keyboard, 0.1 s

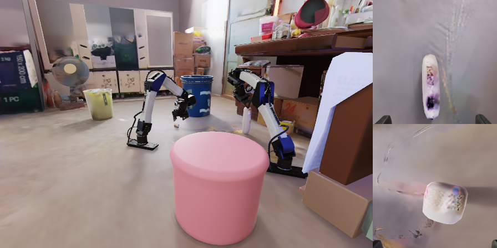R 397 281 1260, 39 85 36, 33 24 -91, 94. L -61 434 1387, -25 82 51, 91 2 42, 71. Camera 512, 0 32 95, 100 0 0

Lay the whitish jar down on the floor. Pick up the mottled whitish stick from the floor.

R> d7 f9 w1 e3 L> a2 f11 w2 x1
